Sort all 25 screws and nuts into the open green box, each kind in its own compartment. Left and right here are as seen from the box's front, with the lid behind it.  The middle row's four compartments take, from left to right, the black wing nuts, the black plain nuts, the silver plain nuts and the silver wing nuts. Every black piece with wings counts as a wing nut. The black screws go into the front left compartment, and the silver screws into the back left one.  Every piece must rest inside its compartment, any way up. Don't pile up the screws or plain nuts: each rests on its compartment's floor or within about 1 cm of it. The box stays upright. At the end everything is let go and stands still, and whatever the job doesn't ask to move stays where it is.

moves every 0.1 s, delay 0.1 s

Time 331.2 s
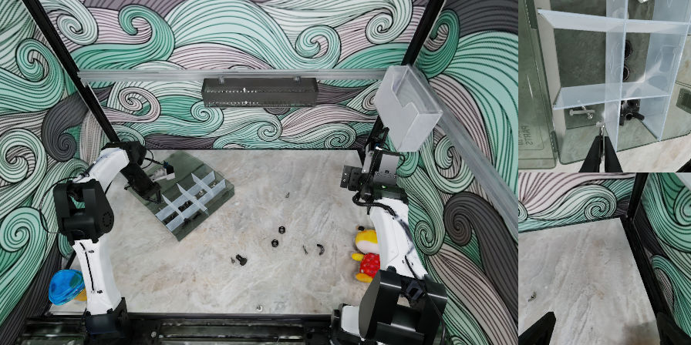C549 R580654382516563576598500479092 L404695384526596491573474437004

L503492495499502498498
L503492495499502498498
L504492495499502498498
L504492495499502498498
L504492495499502498498
L503492495499502498498
L504492495499502498498
L503492496
L503492496
L503492497
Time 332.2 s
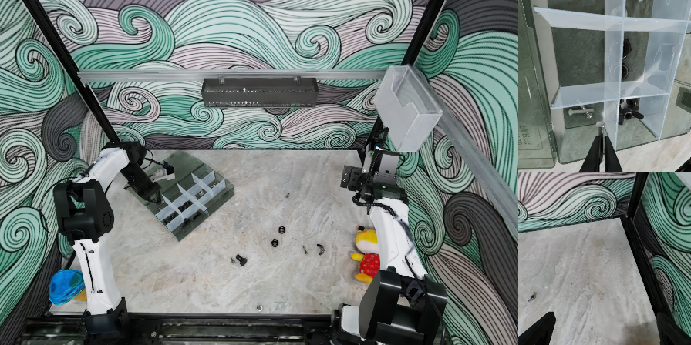C549 R580654382516563576598500479092 L404695384526596490573474436004

L503492497
L503492497
L503492497
L503492497
L503492497
L503492497
L503492497
L503492498
L503493499
L503495500
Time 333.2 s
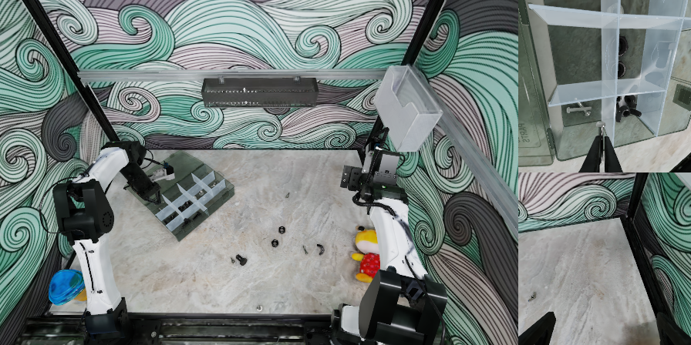C549 R580654382516563576598500479092 L404694383526596489572473436004

L503496500
L503496500
L503496500
L503508500
L503517500
L503524500
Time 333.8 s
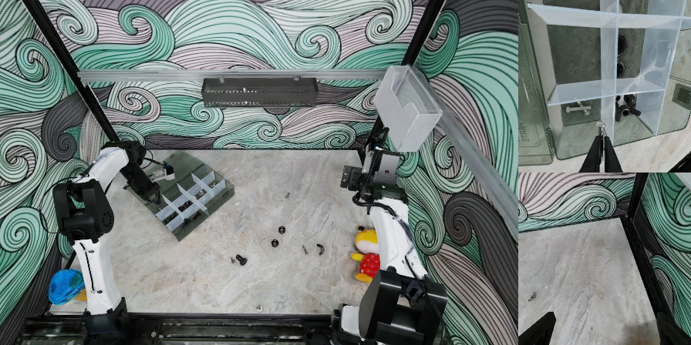C549 R580654382516563576598500479092 L404695383526596489572473436004

L503520501
L503518503
L503518503
L503519501
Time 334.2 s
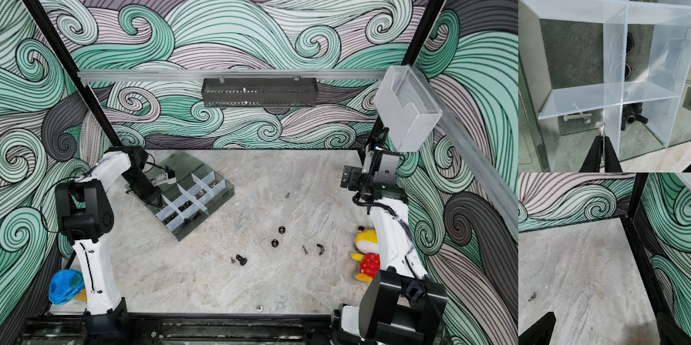C549 R580654382516563576598500479092 L404700383526596489572473436004

L503518501
L503517501
L503518500
L503519499
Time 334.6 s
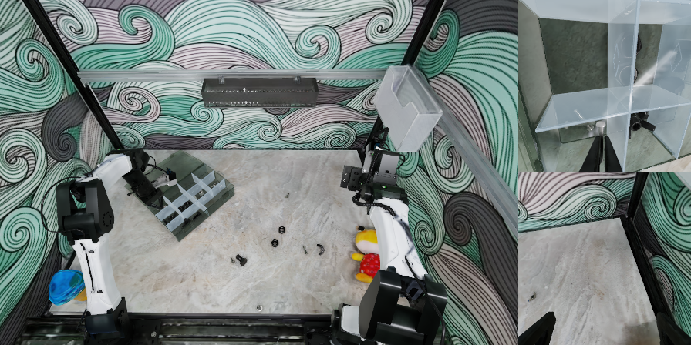C549 R580654382516563576598500479092 L404703383526596491572474436004

L503519499
L503516499
L503512499
L503510499
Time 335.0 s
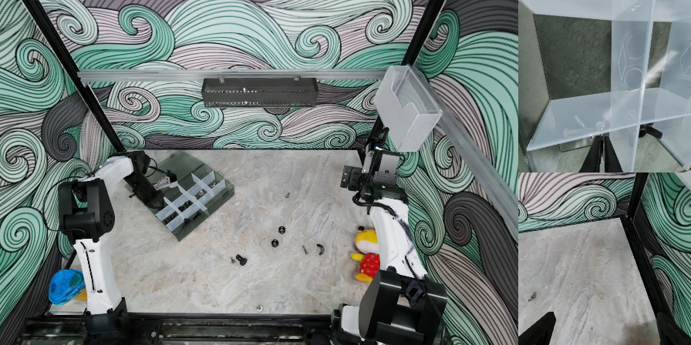C549 R580654382516563576598500479092 L404705383526596491572474435004

L503509498
L503509498
L503509497
L503509497
L503509497
L503509497
L503509497
L503509497
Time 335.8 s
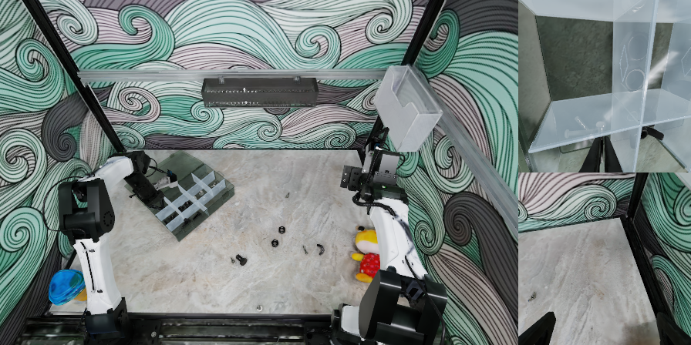C549 R580654382516563576598500479092 L404706383526596491572474435004

L503507498
L502505499
L501502500
hold
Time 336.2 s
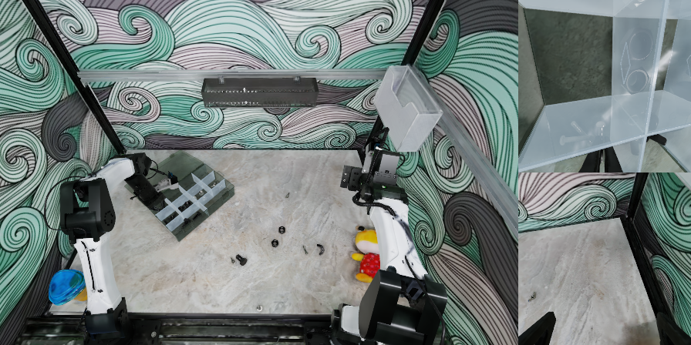C549 R580654382516563576598500479092 L405708383527596490572473436004

hold
L501500499500500500514
L501500499500500500508
L501500500500500500505
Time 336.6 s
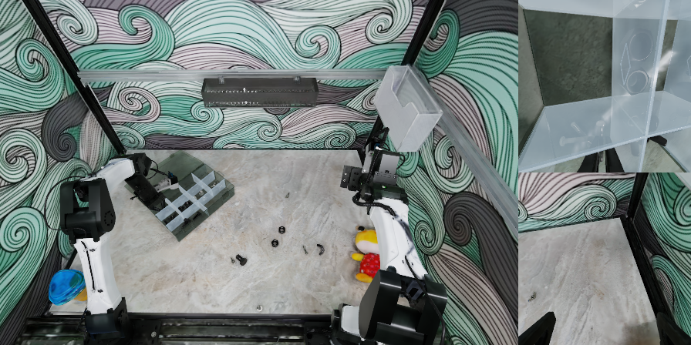C549 R580654382516563576598500479092 L405708383527596490572473436010

hold
hold
hold
hold
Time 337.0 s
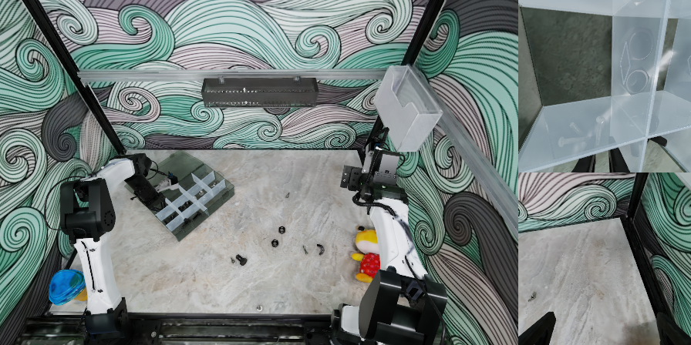C549 R580654382516563576598500479092 L405708382527596490572472436012

L500485501
L500472501
L500449501502500500500
L501430500503499500500
L520429499506500499500
L539433497509500497500
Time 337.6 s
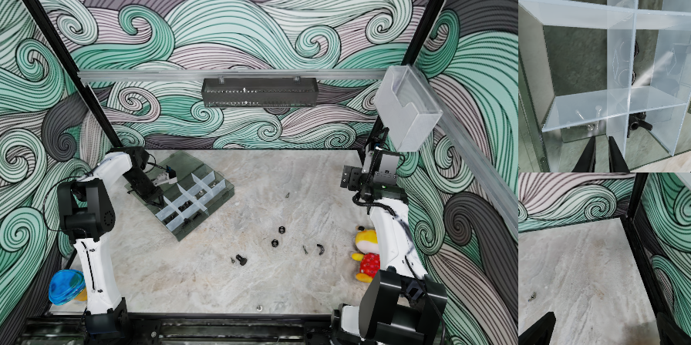C549 R580654382516563576598500479092 L405698384527596491572473436012

L551450496510500497519
L556465498510500496519
L551478501509498496511
L534485504508496497500
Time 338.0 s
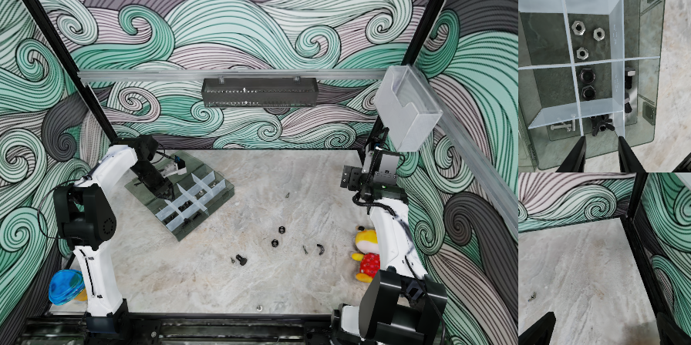C549 R580654382516563576598500479092 L420686383530595497568476431030

L533486508510496497500
L536485509512496497500
L544483510513497496500
L538482510513497496500
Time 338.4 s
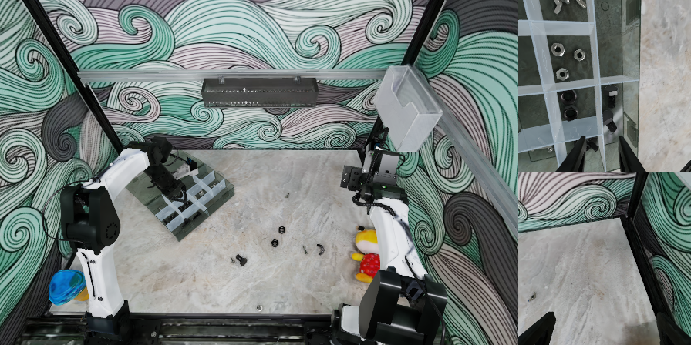C549 R580654382516563576598500479092 L433687383532595501568478430030

L537484512513497496500
L537487512513496496500
L543488513514496496500
L537487511513497496500
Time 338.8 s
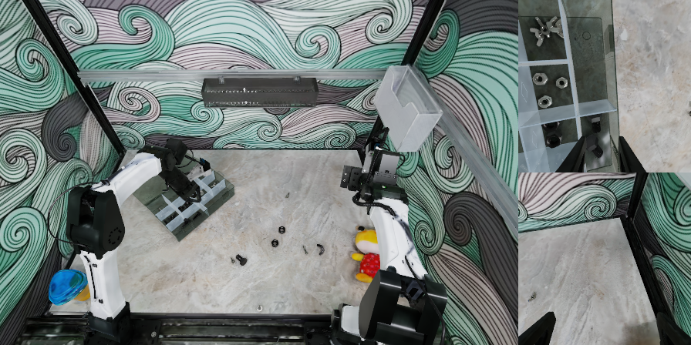C549 R580654382516563576598500479092 L443688384534594506568480429030

L537486513514497496500
L536486516515496496500
L541487516516495496500
L534486515514496496500
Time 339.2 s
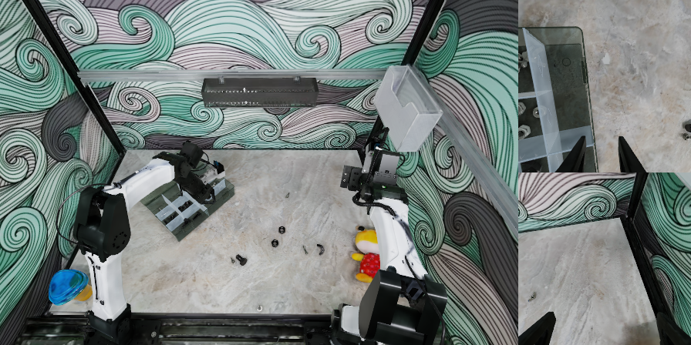C549 R580654382516563576598500479092 L455690384537592512566482427030

L537487515514496496500
L537488517514495496500
L542493517515495496500
L535496514512495497500
